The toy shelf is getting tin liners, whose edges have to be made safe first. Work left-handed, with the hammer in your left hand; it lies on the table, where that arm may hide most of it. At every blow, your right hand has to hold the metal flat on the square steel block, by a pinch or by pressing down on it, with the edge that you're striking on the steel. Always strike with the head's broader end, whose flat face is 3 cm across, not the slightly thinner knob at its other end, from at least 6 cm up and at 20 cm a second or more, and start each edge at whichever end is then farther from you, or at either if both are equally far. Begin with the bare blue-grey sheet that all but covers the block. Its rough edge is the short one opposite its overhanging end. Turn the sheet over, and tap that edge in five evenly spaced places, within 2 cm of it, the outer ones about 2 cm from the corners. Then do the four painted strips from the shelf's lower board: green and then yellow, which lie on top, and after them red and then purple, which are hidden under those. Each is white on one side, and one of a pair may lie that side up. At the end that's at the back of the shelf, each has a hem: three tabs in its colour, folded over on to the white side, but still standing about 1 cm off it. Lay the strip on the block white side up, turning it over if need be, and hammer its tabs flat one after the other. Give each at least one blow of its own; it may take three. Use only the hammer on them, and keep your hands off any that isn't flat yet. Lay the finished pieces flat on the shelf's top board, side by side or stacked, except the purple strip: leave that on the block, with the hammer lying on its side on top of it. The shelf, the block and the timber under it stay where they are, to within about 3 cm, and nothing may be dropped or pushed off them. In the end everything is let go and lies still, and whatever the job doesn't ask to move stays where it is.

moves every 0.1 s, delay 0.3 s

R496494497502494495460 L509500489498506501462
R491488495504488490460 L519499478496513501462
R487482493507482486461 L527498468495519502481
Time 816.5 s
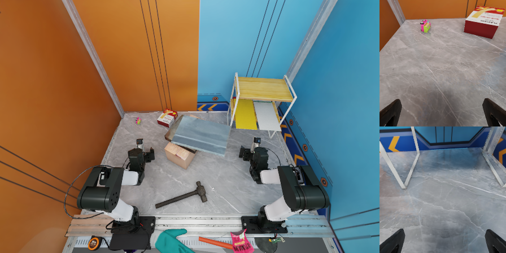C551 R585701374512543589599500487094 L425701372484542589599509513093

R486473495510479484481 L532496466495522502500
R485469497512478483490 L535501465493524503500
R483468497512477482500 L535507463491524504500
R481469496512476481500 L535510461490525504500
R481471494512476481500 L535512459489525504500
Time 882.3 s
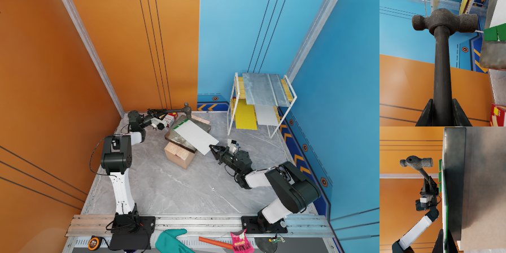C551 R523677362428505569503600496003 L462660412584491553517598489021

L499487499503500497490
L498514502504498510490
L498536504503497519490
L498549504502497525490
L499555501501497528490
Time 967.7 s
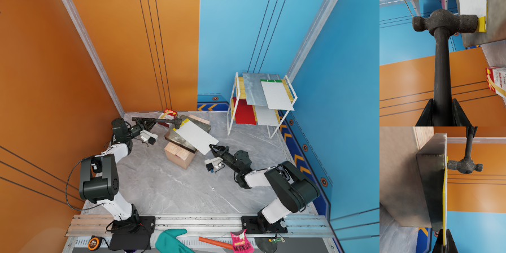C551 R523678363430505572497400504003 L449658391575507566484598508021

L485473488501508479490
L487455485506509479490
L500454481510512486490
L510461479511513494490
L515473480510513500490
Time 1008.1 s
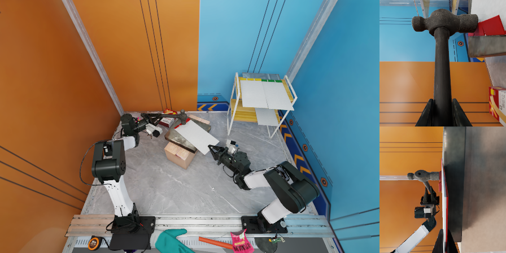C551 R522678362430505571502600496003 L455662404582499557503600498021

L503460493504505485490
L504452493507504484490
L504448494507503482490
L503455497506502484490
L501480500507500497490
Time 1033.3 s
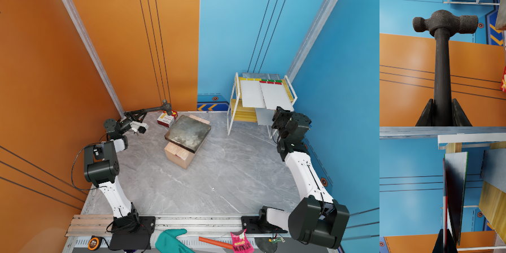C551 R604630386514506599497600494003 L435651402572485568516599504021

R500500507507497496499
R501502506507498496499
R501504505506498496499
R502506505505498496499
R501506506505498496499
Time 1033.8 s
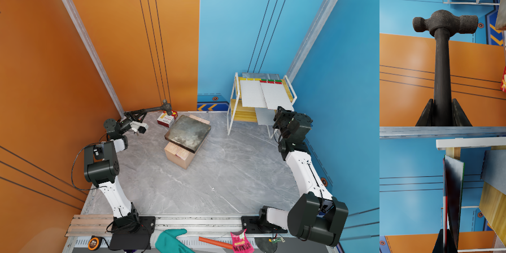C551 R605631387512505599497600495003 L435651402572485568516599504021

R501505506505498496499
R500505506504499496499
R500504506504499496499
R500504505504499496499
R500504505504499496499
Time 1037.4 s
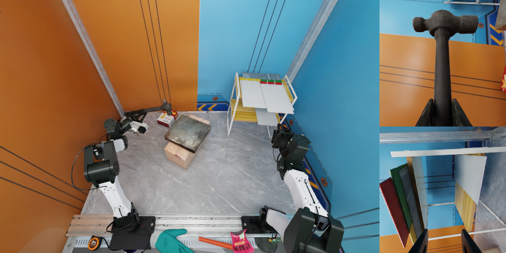C551 R607654372513516598494599484037 L435651402572485568516599504021

R505482505522498492500
R505479511522498491500
R505475516523498491500
R505472522523498490500
R505469527523499490500
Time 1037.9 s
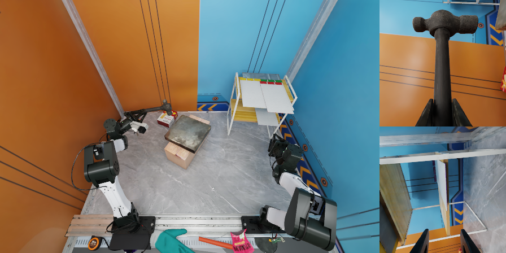C551 R609673372512520597492598481036 L435651402572485568516599504021

R502457520523499490500
R503449524524499490500
R503442527525499490500
R503447529524499491500
R502451521521500492500
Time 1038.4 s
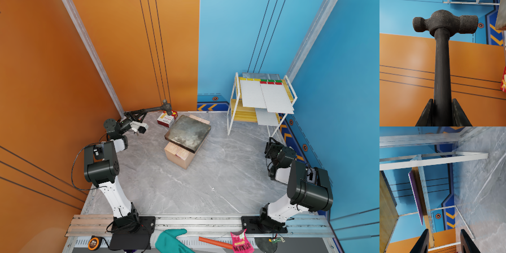C551 R612687378511521597491598480036 L435651402572485568516599504021

R502451518520501492500
R503449517520501492500
R503451518520501492500
R503453516519501493500
R502453515519501493500
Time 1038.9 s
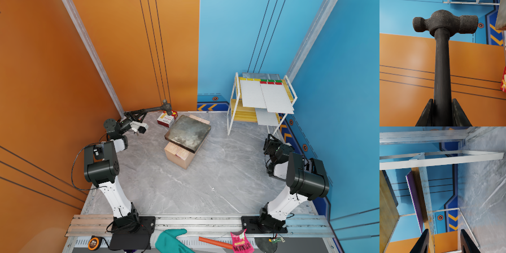C551 R612688384510517598494599484036 L435651402572485568516599504021

R502452515519501493500
R503452516519501493500
R503452514518500493500
R502451512518500493500
R501449509518500493500
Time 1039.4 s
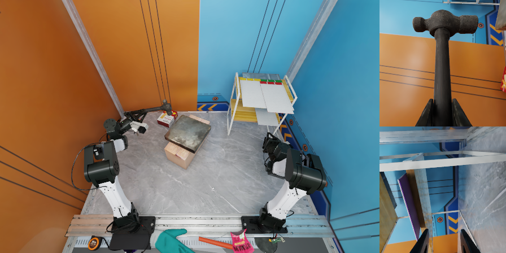C551 R613689388511516598494599485036 L435651402572485568516599504021

R501450508518500493500
R501450508518500493500
R501450508518500493500
R500454506516500494500
R500463503513501495500
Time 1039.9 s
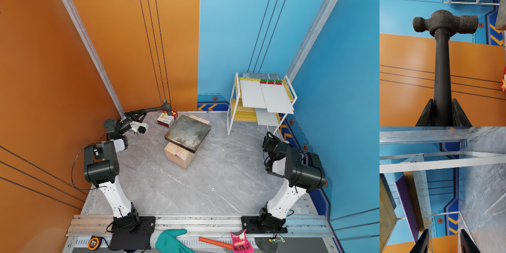C551 R613689390511515598494599486036 L435651402572485568516599504021

R500471500510501496500
R501476500508501497500
R501482500506500498500
R501490500504500499500
R500498500
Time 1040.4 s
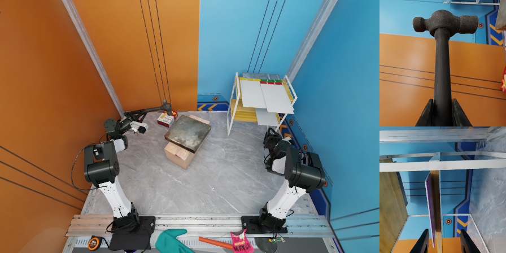C551 R613681392511504599498600496036 L435651402572485568516599504021

R500502499
R500504500
R500505500
R500505500
R500505500
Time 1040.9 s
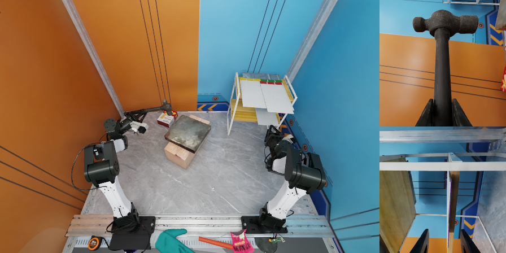C551 R613676392511498599500600502036 L435651402572485568516599504021

R500505500
R500504500
R500504500
R500505500
R501505508
R501506517500500500500
R502506525501500500500
R501507528501500501500
R501504521
R501502516
R501502509500500500464
R501504506500500501464
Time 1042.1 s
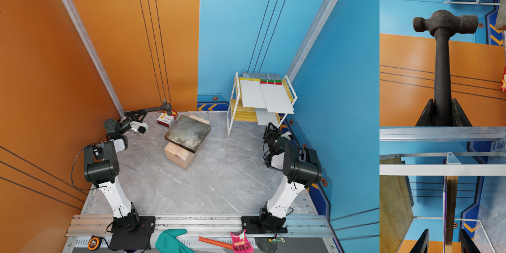C551 R614678399511497599500600503036 L435651402572485568516599504021

R500506503499500501486
R500501502
R499501502
R499501502
R499494503504500500499
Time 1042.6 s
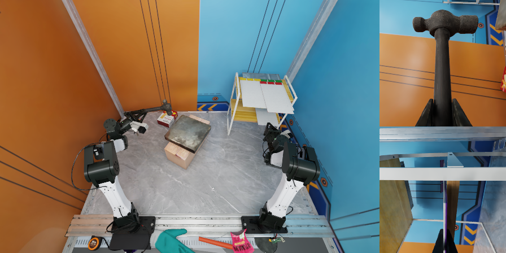C551 R614678401511496599500600504003 L435651402572485568516599504021

R498488503508500499499
R495482502510500499499
R492476501512500498499
R492476501511500499499
R494476500510499498499
R497476499509500498499
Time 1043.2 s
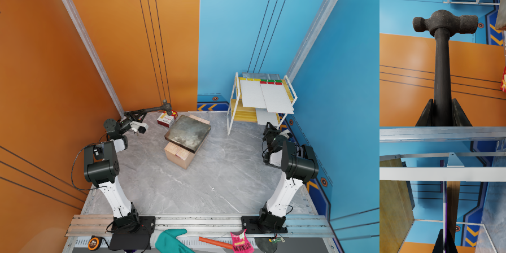C551 R614678402512494599500600506003 L435651402572485568516599504021

R499477499509500498499
R499477499509500498499
R499477499509500498499
R499477499509500498499
R499478499508500498499
R500481498507500498499
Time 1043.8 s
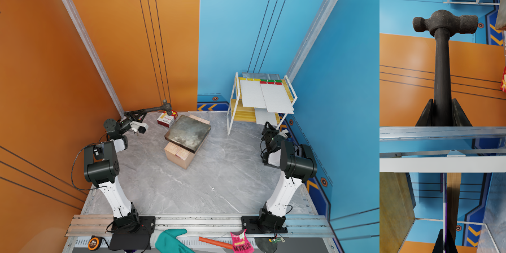C551 R612678403511492599500600508003 L435651402572485568516599504021

R500487498505500498499
R501492498
R501495499
R500496499
R501496499
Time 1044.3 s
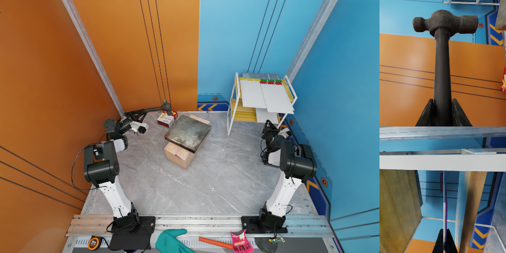C551 R612673403511486598501599514003 L435651402572485568516599504021

R501496499
R500496499
R499496499
R499497499
R500497499
R500496499
R499497500
R499497500
R495494486498500500499
R493492472496500500499
R489491460494499501499
R489496457491499501499
R489508460487499502499
R491521461482500504499
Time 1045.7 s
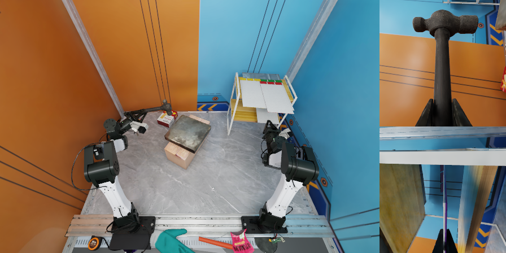C551 R611669398511484598502599516003 L435651402572485568516599504021

R492529463478499505499
R492532463477499505499
R493532463476498505499
R492533463475498505499
R493535464473497506499
